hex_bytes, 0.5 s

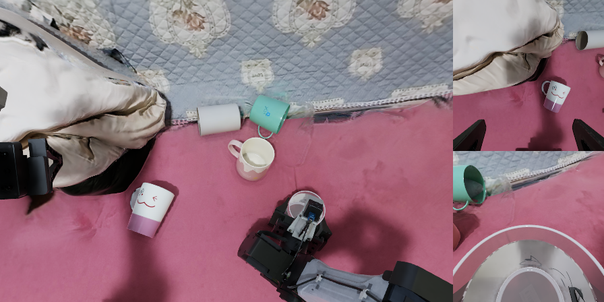R 184 690 147, 40 39 83, 90 -1 -43, 81. L -290 389 150, -2 88 48, 100 -1 6, 92. Camera 744, 0 92 40, 100 0 0

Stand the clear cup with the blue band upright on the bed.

7FD8017FD80380F8022D8800800800800800800000
